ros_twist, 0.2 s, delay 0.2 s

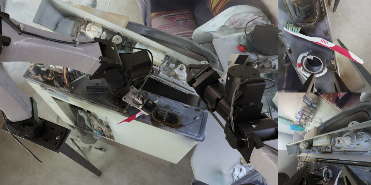R 277 -113 185, 68 55 -48, 1 -66 -75, 63. L 185 67 50, 4 -13 -99, -98 20 -7, 33. Camera -76 -77 705, 42 16 -89, 36 -93 0

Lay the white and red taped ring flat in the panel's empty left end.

right_twist: {linear: {x: 0.000, y: 0.000, z: 0.000}, angular: {x: 0.00, y: 0.00, z: 0.00}}
right_gripper: {position: 0.064}
left_twist: {linear: {x: 0.002, y: -0.003, z: -0.023}, angular: {x: -0.02, y: -0.01, z: 0.00}}
left_gripper: {position: 0.033}
